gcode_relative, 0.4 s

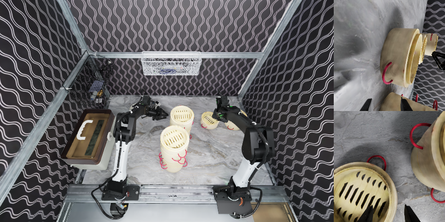R 455 -315 102, 47 -23 -85, -45 -89 -1, 38. L 497 64 54, 7 -89 -46, 5 -46 89, 33. Camera -115 57 895, 62 0 -79, 0 -100 0

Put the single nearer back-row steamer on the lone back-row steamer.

T1 G91 G1 X0.4 Y-0.3 Z-0.2 A0.0 B0.0 C0.0 S40.4
T2 G91 G1 X-0.1 Y-2.9 Z-4.0 A0.2 B0.0 C-0.2 S34.4
